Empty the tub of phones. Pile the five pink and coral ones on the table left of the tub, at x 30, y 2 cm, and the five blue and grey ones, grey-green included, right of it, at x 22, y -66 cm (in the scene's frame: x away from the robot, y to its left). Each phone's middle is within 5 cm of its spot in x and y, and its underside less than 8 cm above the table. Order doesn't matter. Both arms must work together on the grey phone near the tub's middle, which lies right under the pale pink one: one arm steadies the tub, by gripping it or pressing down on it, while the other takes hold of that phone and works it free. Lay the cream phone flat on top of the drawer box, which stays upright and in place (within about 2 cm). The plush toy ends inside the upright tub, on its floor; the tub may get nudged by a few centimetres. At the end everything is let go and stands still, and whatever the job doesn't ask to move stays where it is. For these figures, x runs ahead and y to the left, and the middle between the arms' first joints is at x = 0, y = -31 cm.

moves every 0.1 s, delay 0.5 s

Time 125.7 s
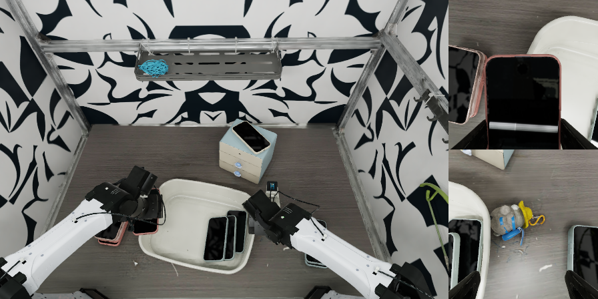C552 R533699332515586548599487493089 L436696339498593537600499508074

R482498496501506491500 L483493518510513497490
R481498496501506490500 L483498520510514497490
R472499495501504490500 L476504521510513498490
R480500495501503490500 L481500522511511498490
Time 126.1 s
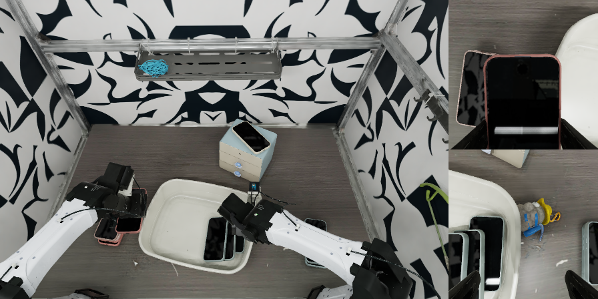C552 R523699332517586548598485491089 L427697340499594535600500503074

R484504495501504490500 L489504522511512498490
R483506496501504489500 L493508522510512498490
R477509496501503489500 L491511522510510498490
R484508496501502489500 L494505521510508498490
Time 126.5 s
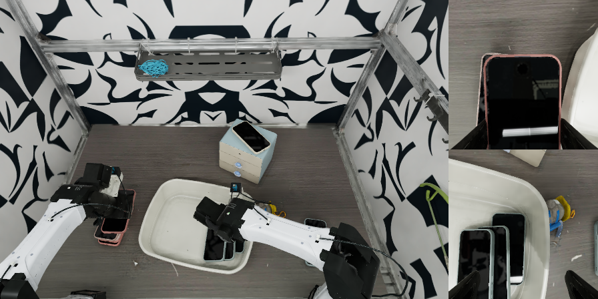C552 R509699331520586547598482491089 L414701341501594534600501497074

R493510496501503489500 L498501522511507498490
R499511498502503490500 L502497522511506498490
R499513499502502490500 L503498521511505497490
R500513498502502491500 L503498519510504497490
